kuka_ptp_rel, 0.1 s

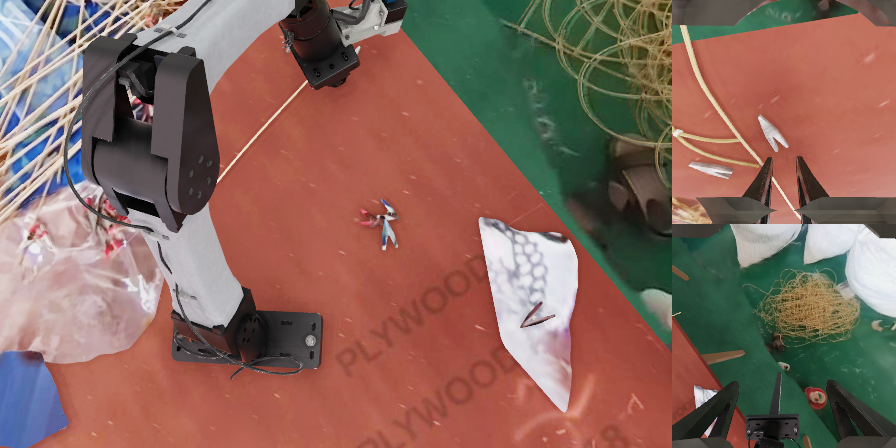R joints -14 76 99 -83 -7 -11, 276 -357 326, 51 -1 -86, -1 -100 0, 92. L joints -16 118 82 -57 0 44, 352 210 25, -5 1 -100, -87 -50 3, 26. Camera 2 -4 844, 17 23 -96, 5 -97 -23

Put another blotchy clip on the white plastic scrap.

L: PTP_REL {A1 -2.71, A2 -5.00, A3 -5.12, A4 0.38, A5 0.15, A6 -8.62}
L: GRIP(25.6)
